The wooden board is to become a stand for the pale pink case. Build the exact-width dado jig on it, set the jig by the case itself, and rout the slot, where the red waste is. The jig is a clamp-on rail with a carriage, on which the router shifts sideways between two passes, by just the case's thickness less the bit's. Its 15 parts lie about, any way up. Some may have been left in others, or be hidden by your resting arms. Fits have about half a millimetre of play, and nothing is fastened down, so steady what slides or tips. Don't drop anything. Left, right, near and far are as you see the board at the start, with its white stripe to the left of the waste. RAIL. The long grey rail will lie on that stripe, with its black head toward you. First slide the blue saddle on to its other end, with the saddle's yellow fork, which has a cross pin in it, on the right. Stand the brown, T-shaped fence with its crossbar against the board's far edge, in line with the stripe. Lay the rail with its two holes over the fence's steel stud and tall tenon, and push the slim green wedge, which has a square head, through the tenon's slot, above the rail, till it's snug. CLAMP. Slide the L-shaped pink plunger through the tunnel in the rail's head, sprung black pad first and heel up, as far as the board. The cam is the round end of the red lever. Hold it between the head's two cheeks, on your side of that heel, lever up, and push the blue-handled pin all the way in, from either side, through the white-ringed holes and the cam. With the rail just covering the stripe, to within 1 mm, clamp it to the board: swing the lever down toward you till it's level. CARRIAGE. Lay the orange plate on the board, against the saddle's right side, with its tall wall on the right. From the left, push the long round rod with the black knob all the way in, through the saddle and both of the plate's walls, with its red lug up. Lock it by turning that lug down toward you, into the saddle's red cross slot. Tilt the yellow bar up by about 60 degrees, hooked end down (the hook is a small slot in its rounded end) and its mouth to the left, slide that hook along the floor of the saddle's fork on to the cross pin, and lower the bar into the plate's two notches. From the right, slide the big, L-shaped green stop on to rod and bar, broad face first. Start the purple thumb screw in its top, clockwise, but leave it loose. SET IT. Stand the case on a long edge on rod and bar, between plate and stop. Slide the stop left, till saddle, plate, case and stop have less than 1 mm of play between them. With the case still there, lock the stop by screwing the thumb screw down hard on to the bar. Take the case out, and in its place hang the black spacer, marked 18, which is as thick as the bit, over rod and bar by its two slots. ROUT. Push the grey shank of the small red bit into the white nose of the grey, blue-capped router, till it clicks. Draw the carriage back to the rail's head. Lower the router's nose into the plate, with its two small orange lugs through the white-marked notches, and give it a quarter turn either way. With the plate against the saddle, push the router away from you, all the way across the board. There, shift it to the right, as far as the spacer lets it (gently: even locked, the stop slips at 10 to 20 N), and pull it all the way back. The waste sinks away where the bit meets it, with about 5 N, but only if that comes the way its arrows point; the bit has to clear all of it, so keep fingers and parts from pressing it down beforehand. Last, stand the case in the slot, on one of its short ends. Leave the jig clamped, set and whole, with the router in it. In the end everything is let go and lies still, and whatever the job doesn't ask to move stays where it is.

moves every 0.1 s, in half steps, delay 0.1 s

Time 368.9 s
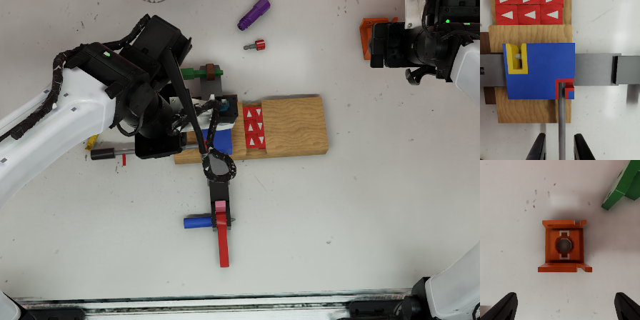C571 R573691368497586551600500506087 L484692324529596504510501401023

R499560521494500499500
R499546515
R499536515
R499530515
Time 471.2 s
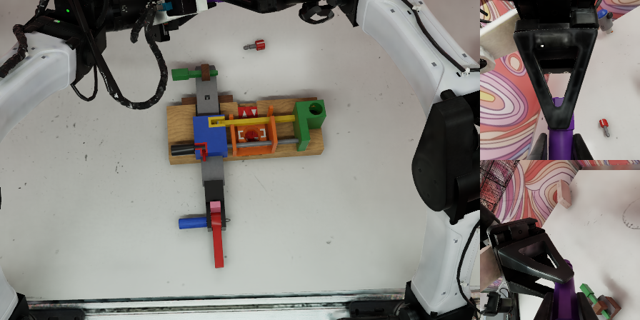C571 R498660370409540511538570560021 L496661370591522535516559421028

L468492487
L447488478
L434486467
L465480449495504503540
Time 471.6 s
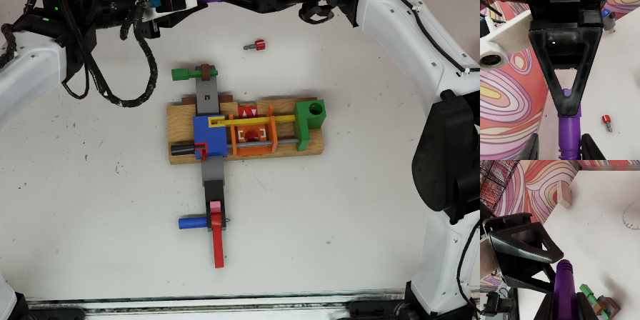C571 R498661370409540511538570560021 L491659370591521537517560422035

L502478434491506506540
L536494413482510513539
L550516395476512518518
L554550386469510524510
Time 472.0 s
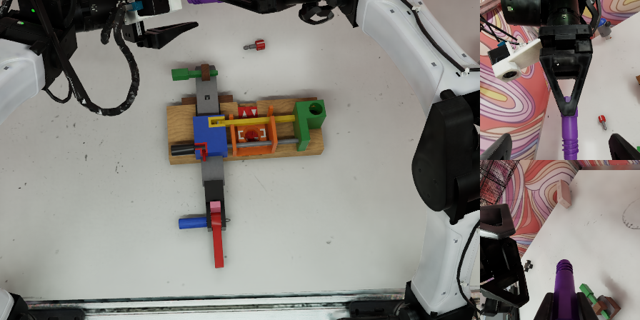C571 R498661370409540511538570560021 L490651362591522534515560421087

L548576385466506531500
R501472498502500500490 L543608391465504533500
R501444498504500501490 L540626393469504534500
R507414494523498494490 L527650417477502530500
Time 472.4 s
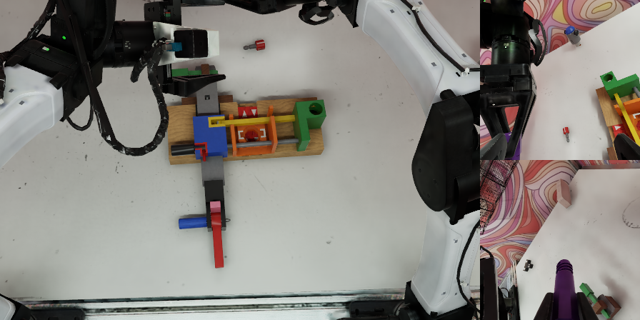C571 R498661370409541511539571559021 L501658345591535524504551414091

R511388493545496489490 L516662438483500525500
R520390483567492477490 L503616468492498516500
R528394472581490468490 L498572492499496511500
R534412463590484457490 L497536503501496506500
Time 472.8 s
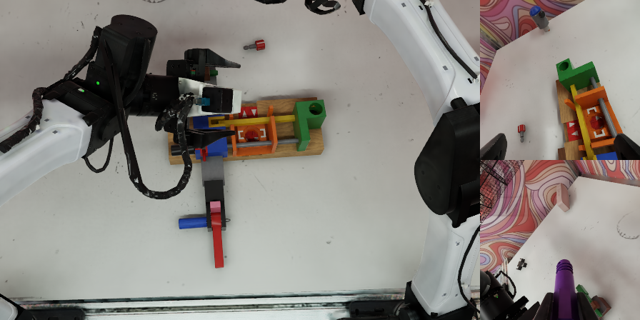C571 R499652370412545516542557570021 L505676335587546518496542409091

R536432460595480450490 L498524499
R541460457589474441490 L497528495
R547486456582470432490 L496532491496500507500
R555504454570466425490 L496530491496500507500
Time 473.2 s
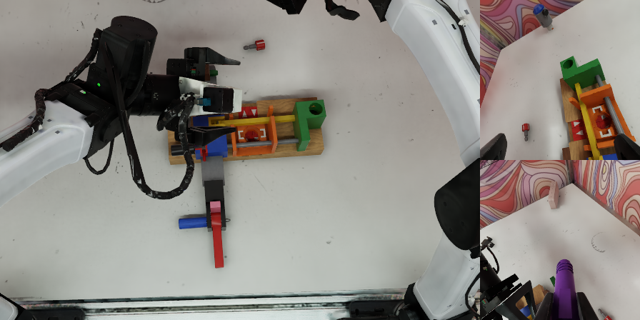C571 R504644365421554528541513590021 L505677336587545520498545411091

R559510448562460419490 L496524493497500505500
R566510441551454415490 L497518495
R569504438545448413490 L497510497
R573494435535440415490
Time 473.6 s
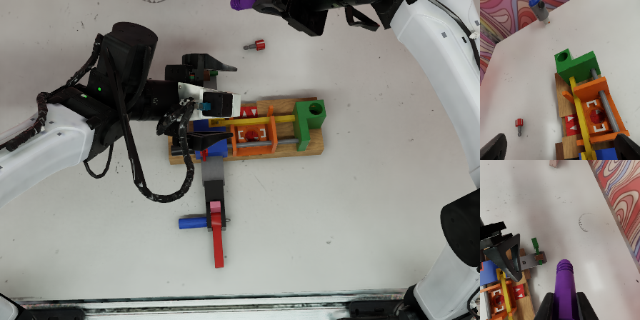C571 R511649358439573531520476595021 L504680335586548520498543410091

R576496432525436416490
R577512428511432417490
R579540427496430415490
R580574425481428416490
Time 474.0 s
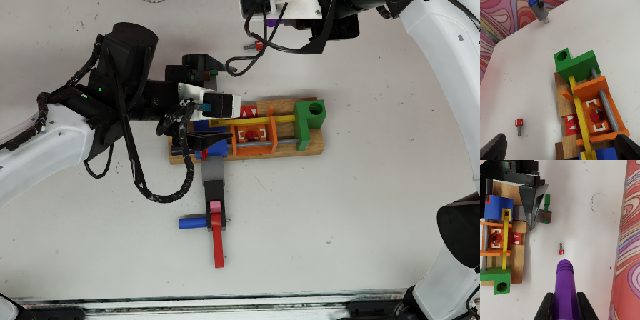C571 R520648350461588529479461590021 L504680335586548520497543410091

R584590422472426418490
R583604426469434431490
R578618433466444445490
R560612450474462461490
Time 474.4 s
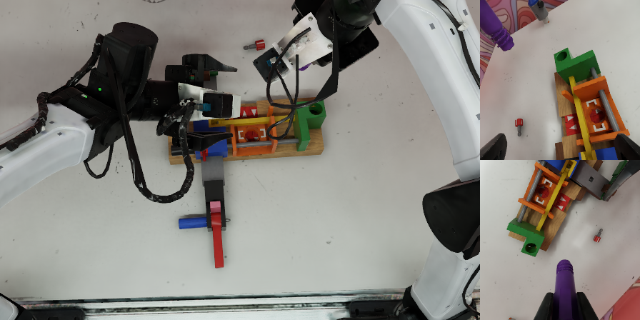C571 R530663341488599510441485579021 L504680335586548520497543410091

R538588472487476479490
R519542493500488492490
R509508502505494497490
R505484503508496500490
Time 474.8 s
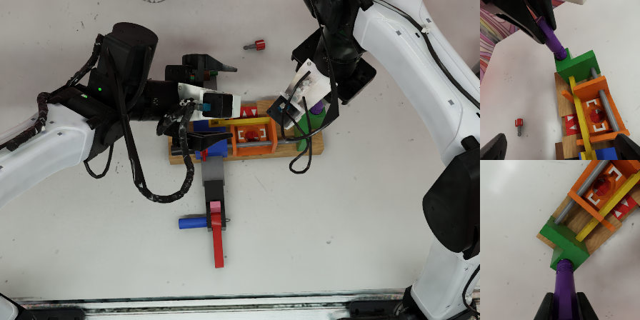C571 R536679336500600497430502571021 L504680335586548520497543410091

R505480497
R507480494
R506480492
R507480494
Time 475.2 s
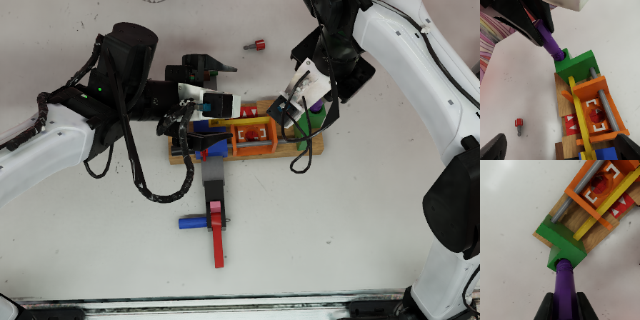C571 R536679337500600499429501571021 L504680335586548520497543410091

R506484492
R504492493
R502500493
R502504493
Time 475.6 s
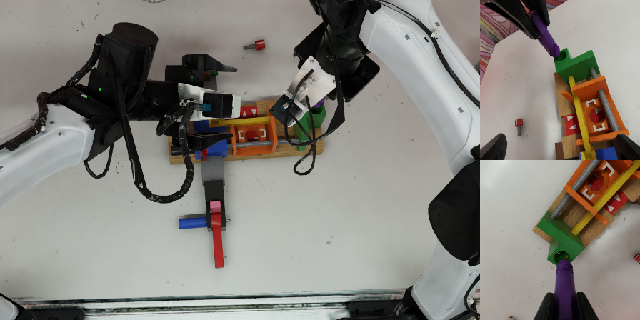C571 R536677337500600502429498571021 L504680335586548520497543410091

R502504493
R503504495
R501504496
R501504498
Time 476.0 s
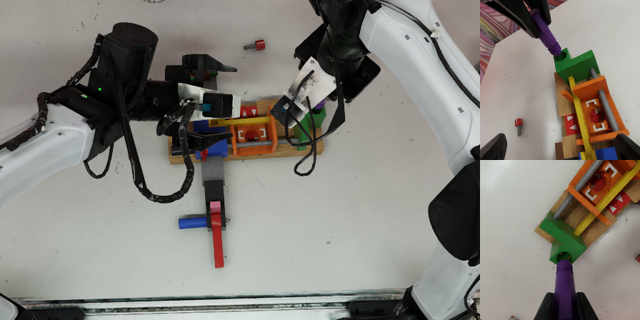C571 R536677336500600501429499571021 L504680335586548520497543410091

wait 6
R494506499
R489508499
R492508500
R492506502
